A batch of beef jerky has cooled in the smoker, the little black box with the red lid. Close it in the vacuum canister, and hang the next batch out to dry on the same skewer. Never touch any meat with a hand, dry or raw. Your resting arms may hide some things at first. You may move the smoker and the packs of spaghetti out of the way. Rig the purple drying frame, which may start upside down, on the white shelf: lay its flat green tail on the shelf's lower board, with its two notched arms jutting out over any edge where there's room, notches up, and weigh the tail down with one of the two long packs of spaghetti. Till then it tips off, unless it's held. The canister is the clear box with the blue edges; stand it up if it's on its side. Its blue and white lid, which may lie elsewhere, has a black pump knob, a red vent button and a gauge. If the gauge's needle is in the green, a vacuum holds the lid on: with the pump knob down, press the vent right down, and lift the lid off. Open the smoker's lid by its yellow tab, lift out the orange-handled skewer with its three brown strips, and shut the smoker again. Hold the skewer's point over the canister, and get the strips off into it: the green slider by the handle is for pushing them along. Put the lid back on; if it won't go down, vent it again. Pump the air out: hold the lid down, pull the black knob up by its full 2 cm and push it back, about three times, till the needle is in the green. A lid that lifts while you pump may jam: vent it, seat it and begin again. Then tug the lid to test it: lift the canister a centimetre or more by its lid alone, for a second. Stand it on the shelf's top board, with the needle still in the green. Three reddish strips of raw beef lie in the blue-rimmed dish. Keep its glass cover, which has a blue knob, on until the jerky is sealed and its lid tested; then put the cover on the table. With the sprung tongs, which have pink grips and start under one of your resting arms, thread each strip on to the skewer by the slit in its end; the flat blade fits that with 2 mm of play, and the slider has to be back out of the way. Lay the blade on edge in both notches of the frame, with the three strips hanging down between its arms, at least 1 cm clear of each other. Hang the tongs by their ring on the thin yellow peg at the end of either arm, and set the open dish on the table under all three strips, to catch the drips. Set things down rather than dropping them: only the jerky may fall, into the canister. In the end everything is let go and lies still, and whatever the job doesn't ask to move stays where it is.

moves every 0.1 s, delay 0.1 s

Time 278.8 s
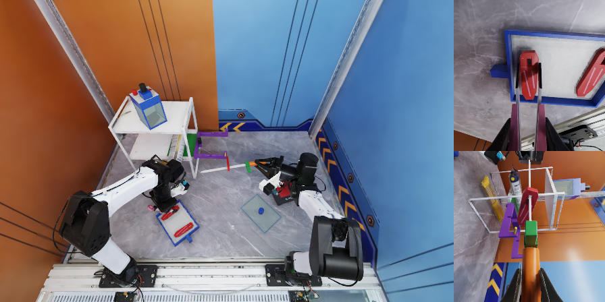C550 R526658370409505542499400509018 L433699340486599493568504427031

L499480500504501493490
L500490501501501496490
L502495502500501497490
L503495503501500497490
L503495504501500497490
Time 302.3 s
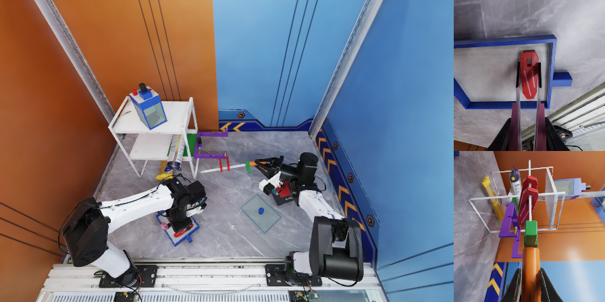C550 R526658370409505542498400509018 L450703323484598493559504419032

L500499500500500500492
L500499500500500500492
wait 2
L500495500
L500490499
L498480498502500496490
L497469498505500493490
L498465498507500490490
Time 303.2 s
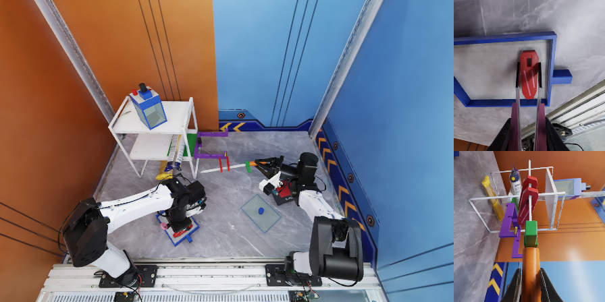C550 R526658370409505542498400509018 L449701322484598493559504419031

L498466498507500490490
L499477499504500493490
L501486500502500495490
L502492501501500497490
L503492501501500496490
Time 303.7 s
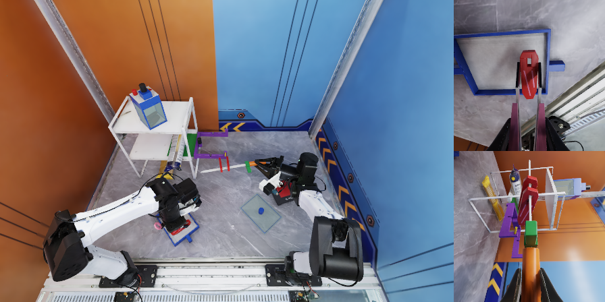C550 R526658370409505542498400509018 L448694321490600499559505419031

L503492502501500496490
L503492502501500496490
L504493501501501497490
L504495501
L503497500
hold
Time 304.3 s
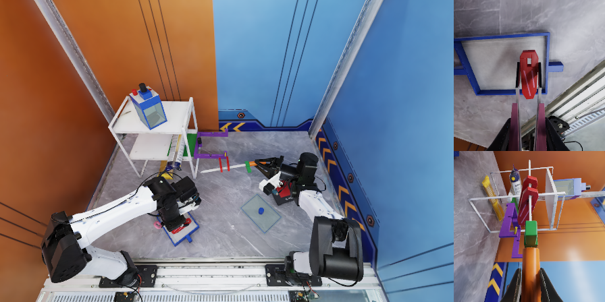C550 R526658370409505542498400509018 L448692322493600500559504419031

hold
hold
hold
L500498503500500496490
L500497505501501493490
L501493510502503486490
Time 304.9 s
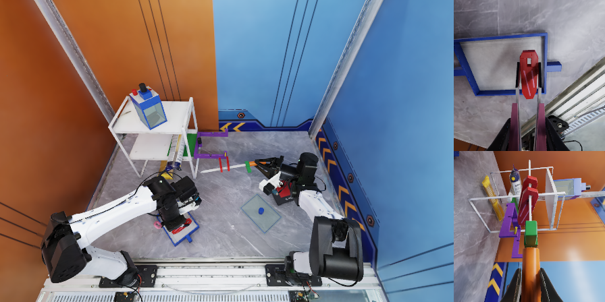C550 R526658370409505542498400509018 L448691322494600499559503419031

L502492514504504480490
L502493517506506477490
L504495516507509476490
L507495517509511476490
L510494519511513475490
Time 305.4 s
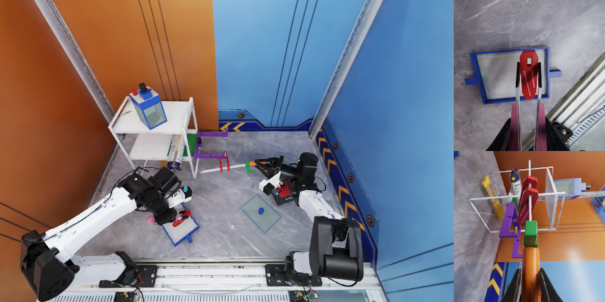C550 R526658370409505542498400509018 L446686327518598506557494418031

L511493520513513475490
L511491521515514475490
L512490521518514476490
L513488522520515476490
L513487522522515477490
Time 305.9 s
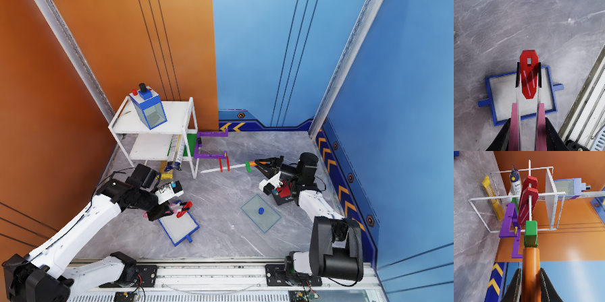C550 R526658370409505542498400509018 L445683333543589516547493412031

L513486523523515478490
L512485523525515479490
L512483523526515480490
L511482523528515482490
L511480522530515483490
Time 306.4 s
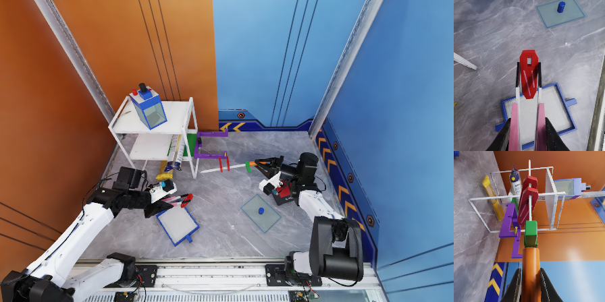C550 R526658370409505542498400509018 L445680339563572528536505407031

L510480522531515484490
L509479521532514485490
L509478521532514486490
L508477520533514487490
L507476519534514489490
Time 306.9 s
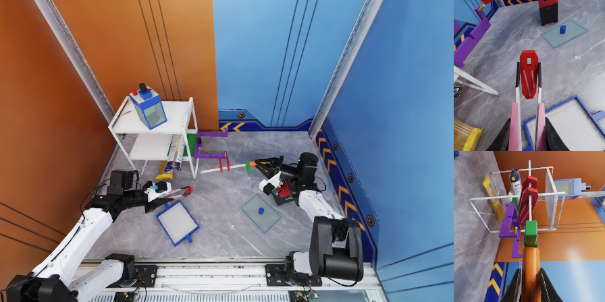C550 R526658370409505542498400509018 L446676345576552538527528408031

L506477518535513490490
L506479517535513491490
L505480517534512493490
L504480517534512494490
L503479516535511495490
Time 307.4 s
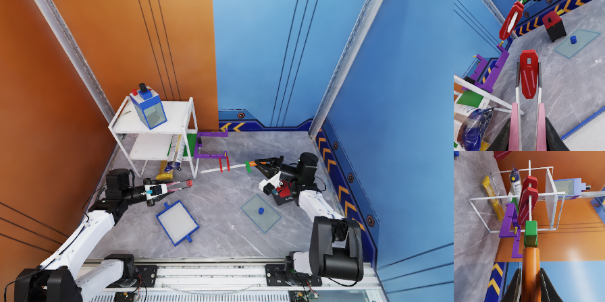C550 R526658370409505542498400509018 L446671352584532544521555419031

L502480514536510497490
L502480512536510498490
L501480512536510499490
L501481511536509500490
L500483510535508502490
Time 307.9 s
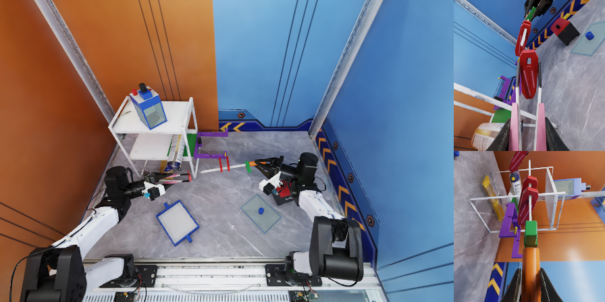C550 R526658370409505542498400509018 L446666358589514544516580442031

L500483508535508503490
L499483508535507504490
L499484508535507504490
L501483508533506504490
L504482508532505504490
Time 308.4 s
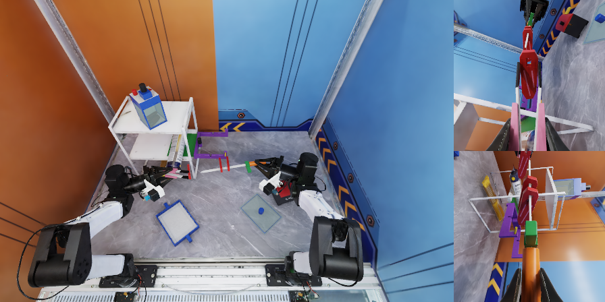C550 R526658370409505542498400509018 L446663363592503540510595469031

R496500499 L507482506525503503490
R491500498 L510486504518502502490
R489499498 L507491502511501501490
R488498498 L505495501507500500490
R489496498 L501497503505499500490
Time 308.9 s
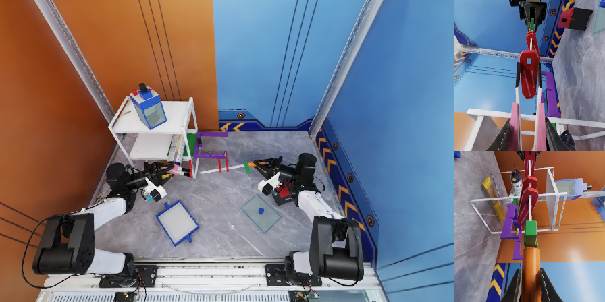C550 R525659369409506542498400510018 L448660364593499536506599489031

R490496498 L500497503505499500490
R489494498 L501498503504499500490
R490493498 L501498503504499500490
R492492498 L501498503503499500490
R495492498 L500498503
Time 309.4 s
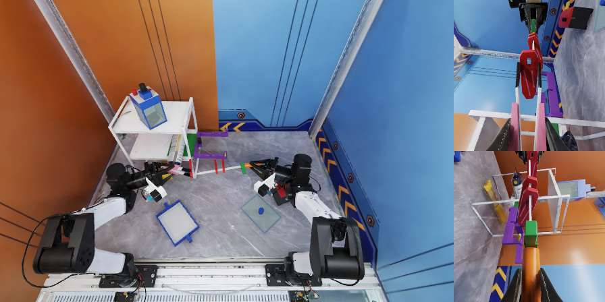C550 R521660369409507541498401511018 L448659364593498536505599491031

R497492498503501500490 L500498502
R497492498 L500498501
R497491497
R497491497
R498492498
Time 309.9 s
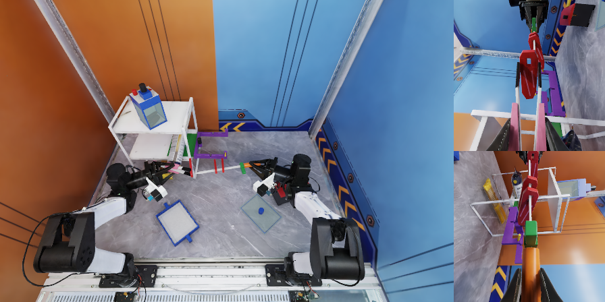C550 R521659369409506542498401511018 L448659365593497537506600493031

R499496499
hold
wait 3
R498501499 L502501499
R497500499 L504500498500502500490
R495500498499499500490 L506500496
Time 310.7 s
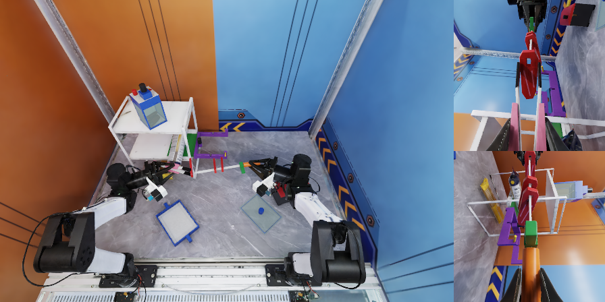C550 R520658368410506542498400509018 L449659365593497537505600494031

R495499498500498500490 L507500496500503500490
R496499498 L506501496
R494499497 L506501496
R494500497500498500490 L506501496499503500490
R497499498 L503501497
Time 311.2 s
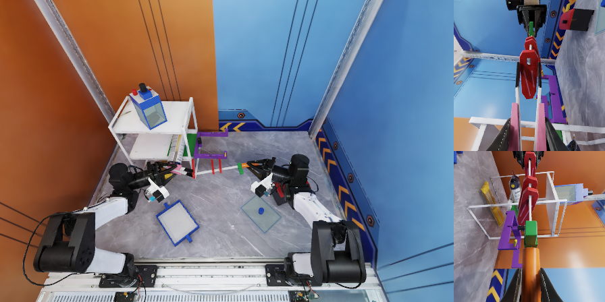C550 R518658368409506541498400509018 L451659364594497534505600494031

L502501498
L501501498
L501501498
L501501498
L501501498
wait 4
R493501499
R488501498
R487501499
R490500500
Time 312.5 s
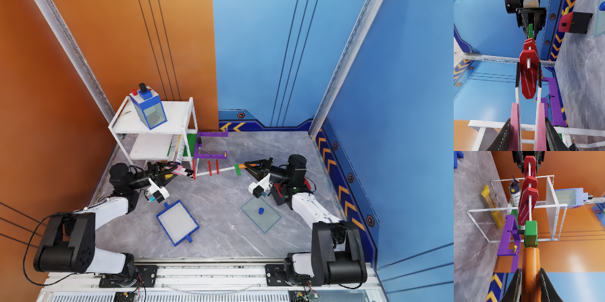C550 R515658366408506539498400509018 L452659363595497533505600493031

R492500501
R492500500
R492499500
R492499500
R492499501
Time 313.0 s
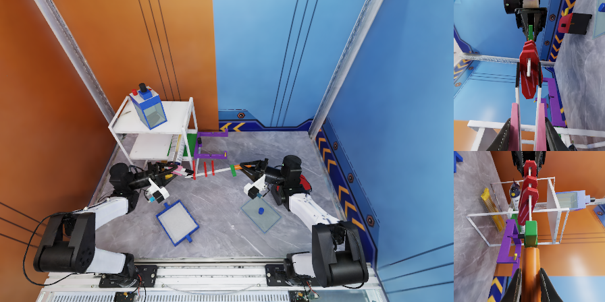C550 R511658366408506539497401510018 L452659363595498532505600493031

R495499501
R498499502
R501499502
R501499502
hold
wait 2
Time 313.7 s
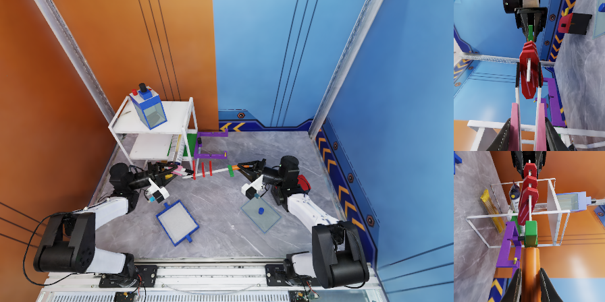C550 R509658365408506539497401510018 L452659363595498532505600493031

L500500501501499499514
hold
L500500500501500500496
L499500500500499500487
L499500500500499500492
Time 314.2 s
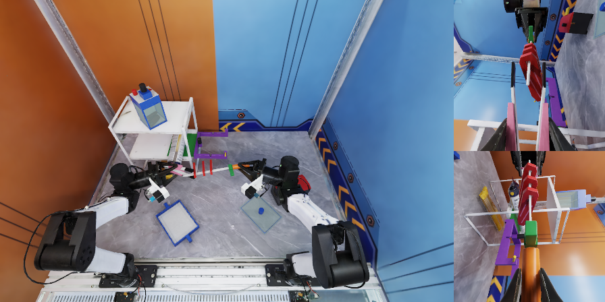C550 R510658366409506541498400509018 L452659363595497533506600493035

hold
hold
hold
L499500499500500500504
hold
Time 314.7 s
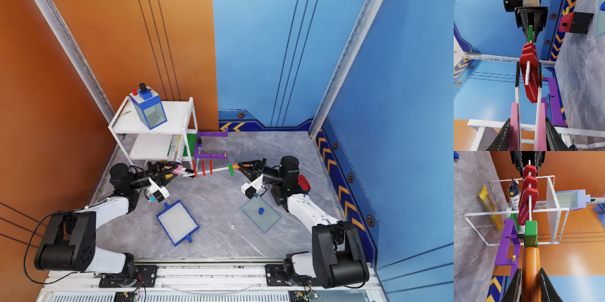C550 R510658366409506541498400509018 L452659363594497533506600493033

hold
hold
hold
hold
hold
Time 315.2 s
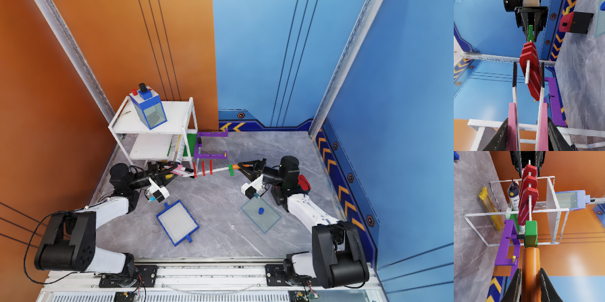C550 R509658366409506540498400509018 L452659363594497533506600493036

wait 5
R503501501 L497500501
R506501501 L493501502
R511501502 L487501505
R515501504 L481502508
R514493501498503500490 L480503506498499500500
R509486498496505499490 L482503504496499500500
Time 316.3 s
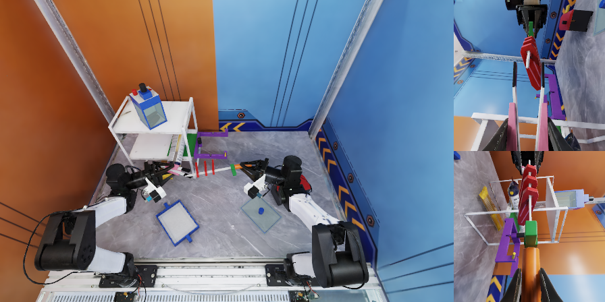C550 R512658366409505540498400509018 L448659364594497534506600493036

R505476494493508499490 L487501500494498500500
R504466494492511499490 L489502497492498500500
R504461495490514499490 L491502495491497500500
R502464495486516499490 L490505494490496500500
R502468496482519499490 L489510495487495500500
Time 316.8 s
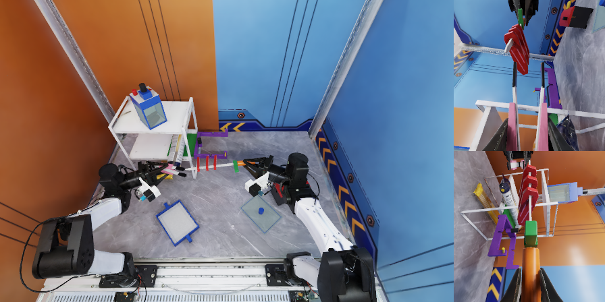C550 R514647363413508548499401515018 L443658363593498538506599488036

R503470496480521500490 L488512495486495500500
R504472497479523501490 L486514495484493500500
R505474498478524501490 L484516495482492500500
R505477499478525502490 L482519494480491500500
R506477500479526503490 L480521494478490500500
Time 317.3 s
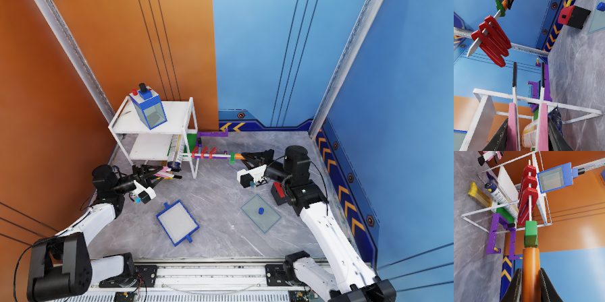C550 R511633359423519561503406533018 L438659360590504544508597476036

R507481500480527504490 L479523494476489500500
R507482501481527505490 L479523494475490500500
R506486505482527506490 L479523495475490500500
R505489507483526506490 L478521496475490500500
R505491508484525507490 L478524495474490501500
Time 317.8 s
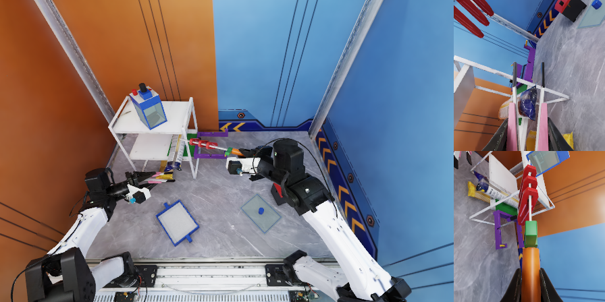C550 R509626356439532572517416552018 L429666358582517555514587452036

R505490508486525508490 L478525495473491501500
R504489508488525509490 L478528496473492500500
R502490508489524510490 L478533497471492500500
R500492509490524510490 L479536497471493499500
R499493509490524511490 L479535498472494499500
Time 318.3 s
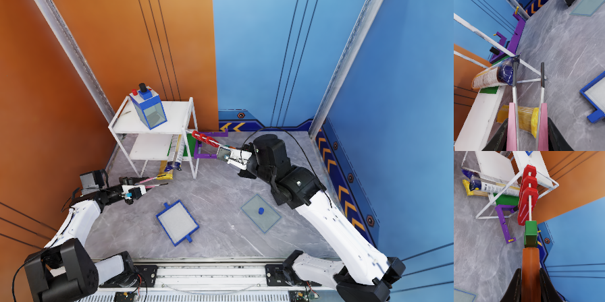C550 R506626357454544577535429561018 L420676358574536557521568429036

R497496510491525512490 L479536500472494499500
R497498511491526514490 L479537502472495498500
R496501512492526515490 L480538504473496498500
R495503514493526515490 L480539505473497497500
R498498511496520512490 L487527502481498497500
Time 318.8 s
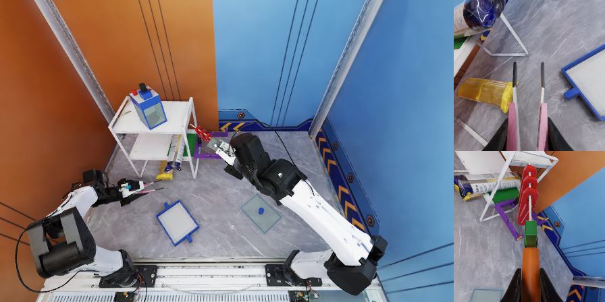C550 R502630360468552579557444560018 L411692360569554548529539413036

R496499512497520513490 L488527503481499497500
R494500513498520514490 L488529504480499496500
R493499512499518512490 L489526506482499495500
R491505514499518512490 L489531505482499494500
R490507515499519513490 L490533504481499494500
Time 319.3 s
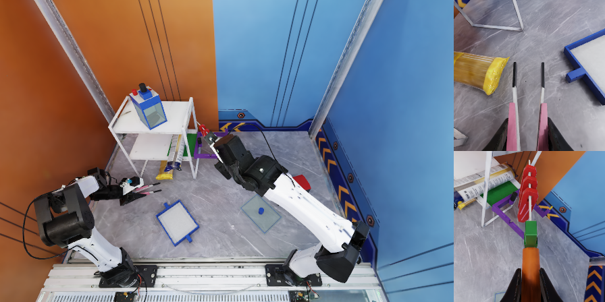C550 R498636363478557580574456551018 L405704363568563536532519407036

R492504514500517513490 L491528505483499494500
R488509517500519515490 L495527501487500495500
R485512519500521517490 L500524495491500495500
R487506517502517514490 L502516494494500495500
R484510519503518514490 L502513496496500495500
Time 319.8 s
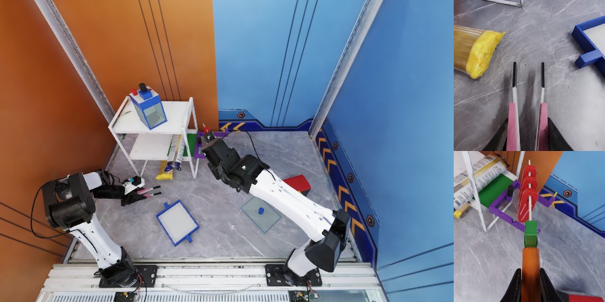C550 R494646366487561578587469539018 L402715366569566528533506406036

R484511521504519516490 L503510496497500496500
R486505519505516513490 L503508495496500495500
R487508519505515512490 L504507494496500495500
R487509518505514511490 L505507492495500495500
R486510518506515512490 L505506493495500495500
